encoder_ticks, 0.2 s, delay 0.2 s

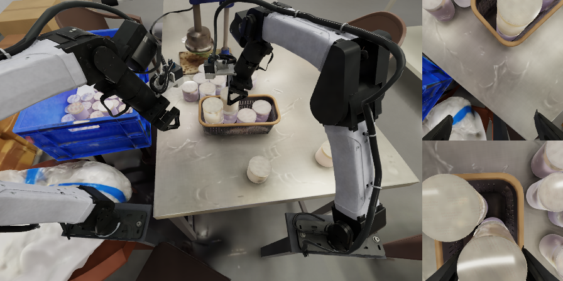R joints 29 131 124 -73 -19 -62, 395 -19 121, -3 37 -93, 100 4 -1, 65. L joints -27 75 65 -60 4 10, 250 160 173, 29 -22 -93, -62 -79 0, 91. Camera -80 -1 562, 55 6 -83, 6 -100 -3
2377,3544,3455,1214,1832,1345,65,1737,2897,2792,1363,2094,2165,91

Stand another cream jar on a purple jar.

2377,3512,3449,1220,1833,1358,84,1737,2897,2792,1363,2094,2165,92
